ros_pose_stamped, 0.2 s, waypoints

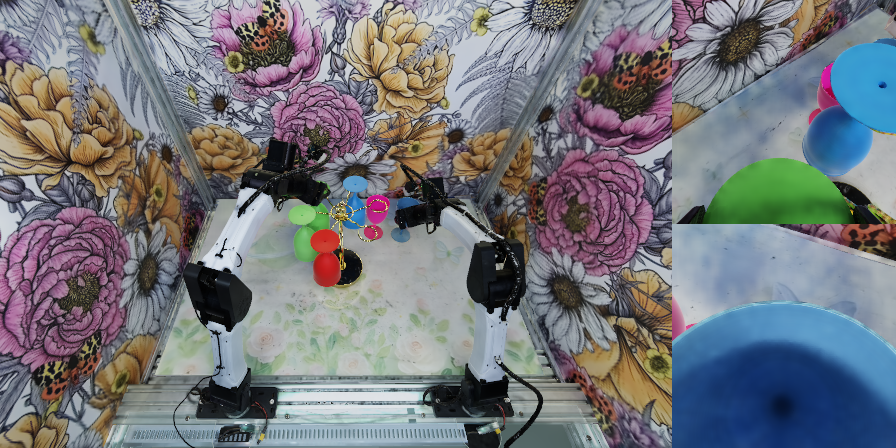R 550 -212 123, 59 21 -78, 34 -94 0, 92. L 495 102 314, 60 -50 -62, -64 -77 0, 74. Camera -128 50 878, 65 0 -76, 0 -100 0
right_pose: {position: {x: 0.5502, y: -0.2122, z: 0.1232}, orientation: {x: -0.930, y: -0.163, z: -0.326, w: 0.056}}
right_gripper: {position: 0.0922}
left_pose: {position: {x: 0.4953, y: 0.1024, z: 0.3138}, orientation: {x: 0.847, y: -0.307, z: 0.408, w: 0.148}}
left_gripper: {position: 0.0738}

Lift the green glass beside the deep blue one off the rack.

right_pose: {position: {x: 0.5385, y: -0.2175, z: 0.1415}, orientation: {x: -0.930, y: -0.162, z: -0.325, w: 0.060}}
right_gripper: {position: 0.0932}
left_pose: {position: {x: 0.4892, y: 0.0980, z: 0.3279}, orientation: {x: 0.820, y: -0.375, z: 0.412, w: 0.129}}
left_gripper: {position: 0.0331}
